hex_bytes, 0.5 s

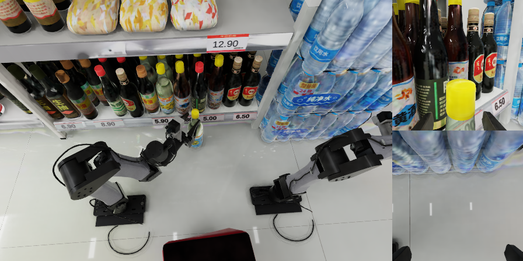R 593 699 311, -4 89 46, 100 2 5, 92. L -15 690 416, 59 -19 79, 80 -1 -60, 50. Camera 787, 0 88 47, 100 0 0

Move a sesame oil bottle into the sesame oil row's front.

800800800800800800000A488067A27FD7FA80C73E
